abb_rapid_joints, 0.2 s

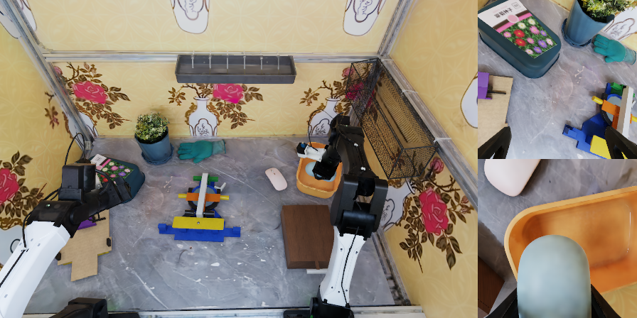R joints -12 124 112 -65 -6 -71, 467 -383 122, 23 5 -97, 85 -50 18, 58. L joints -4 63 55 -40 -3 -29, 311 290 220, 68 1 -73, 32 -90 29, 92. Camera -133 -62 902, 64 -2 -76, -2 -100 1
T_ROB_R: MoveAbsJ [-11.5,124.1,111.8,-65.3,-5.9,-71.4], vmax, fine, tool0;
T_ROB_R: g_MoveTo 58.4;
T_ROB_L: MoveAbsJ [-4.5,62.6,55.4,-40.1,-3.3,-28.5], vmax, fine, tool0;
T_ROB_L: g_MoveTo 92.4;

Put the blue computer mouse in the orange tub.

T_ROB_R: MoveAbsJ [-12.4,127.3,116.1,-66.2,-8.0,-77.5], vmax, fine, tool0;
T_ROB_R: g_MoveTo 53.6;
